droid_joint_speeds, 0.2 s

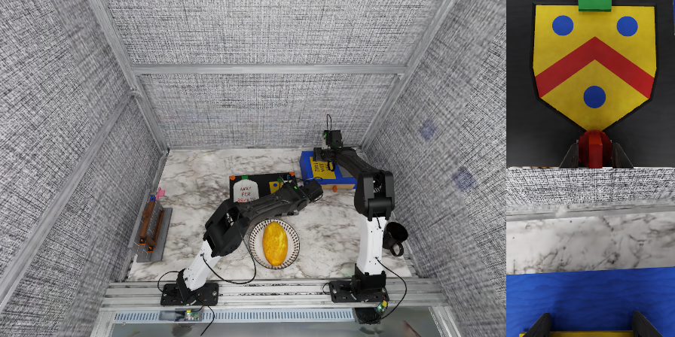R joints 4 131 105 -24 3 6, 589 -276 108, 67 -2 -75, -5 -100 -2, 66. L joints -58 125 106 -56 -26 -59, 312 -69 111, 50 2 -86, 7 -100 2, 27. Camera -133 81 889, 63 -1 -77, -1 -100 0

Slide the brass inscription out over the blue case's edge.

[0.00, -0.14, -0.25, 0.11, 0.00, 0.00, 0.29, 0.00, 0.00, 0.00, 0.00, 0.00, 0.00, 0.70]
